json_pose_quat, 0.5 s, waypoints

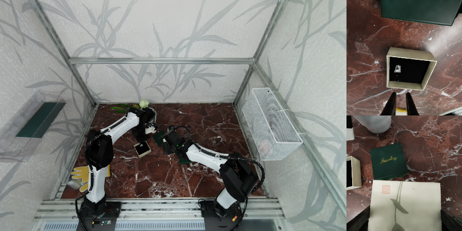R 320 -59 102, 58 21 -79, 28 -96 -4, 87. L 347 132 88, -5 11 -99, -79 -61 -3, 14. Camera -115 -59 905, 63 -1 -77, -1 -100 0
{"right": {"position": [0.320, -0.059, 0.102], "rotation": [0.067, -0.936, -0.128, -0.320], "gripper": 0.087}, "left": {"position": [0.347, 0.132, 0.088], "rotation": [0.039, -0.896, 0.440, 0.050], "gripper": 0.014}}

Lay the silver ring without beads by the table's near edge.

{"right": {"gripper": 0.084}, "left": {"position": [0.359, 0.132, 0.070], "rotation": [0.044, -0.856, 0.510, 0.077]}}
